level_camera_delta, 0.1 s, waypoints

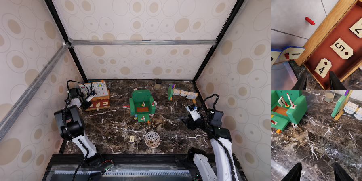R 342 707 347, -34 67 66, 88 -1 47, 55. L -392 814 539, 5 83 56, 74 34 -57, 41. Camera 884, 0 77 64, 100 -1 0

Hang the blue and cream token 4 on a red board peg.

R500499500499500500499 L511509472466542498501
